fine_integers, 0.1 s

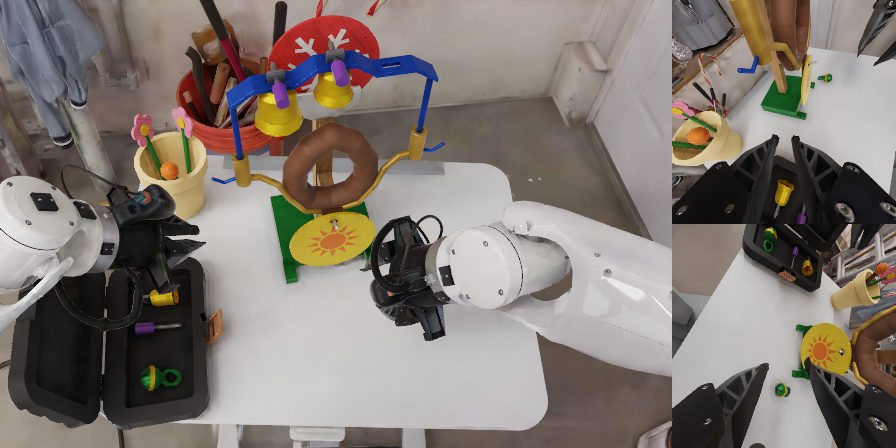R 397 -90 142, 32 43 -84, 83 29 47, 44. L 447 148 169, 45 -51 -73, -84 -52 -15, 22. Camera 7 -15 868, 56 -3 -83, -1 -100 3
39680,-9012,14174,16322,24991,8687,4367,44673,14760,16948,23475,-13970,10241,2197

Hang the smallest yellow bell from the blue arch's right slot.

39680,-9004,14178,16299,25015,8674,4234,44832,16651,15240,23665,-15217,8367,2332
